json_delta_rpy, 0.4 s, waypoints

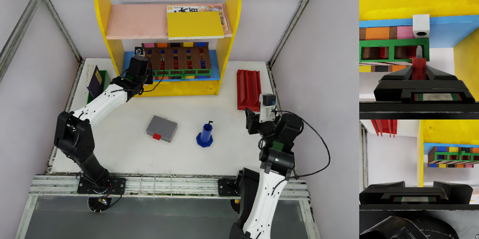R 217 -301 312, 93 16 -33, -17 99 0, 50. L 461 135 240, 85 -1 -53, 2 100 1, 22. Camera -198 -24 969, 49 -1 -87, 1 -100 1

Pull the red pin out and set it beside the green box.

{"right": {"position": {"x": -1.1, "y": 1.1, "z": -2.4}, "rotation": {"roll": 0.1, "pitch": 0.2, "yaw": 0.0}}, "left": {"position": {"x": -7.2, "y": 3.3, "z": 11.5}, "rotation": {"roll": -0.6, "pitch": -0.9, "yaw": 0.4}, "grip": 0.17}}
